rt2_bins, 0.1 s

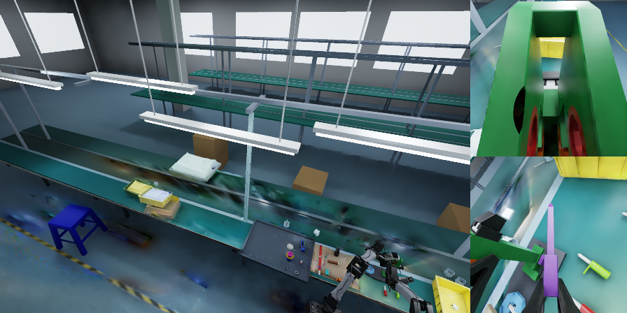R 310 -270 133, 56 -56 -61, -83 -36 -43, 14. L 413 -263 153, -8 -90 -43, -100 9 -1, 27. Camera -861 589 1754, 80 25 -54, 30 -95 0

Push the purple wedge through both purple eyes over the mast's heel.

0 128 128 128 128 128 128 255 128 128 126 128 128 128 255
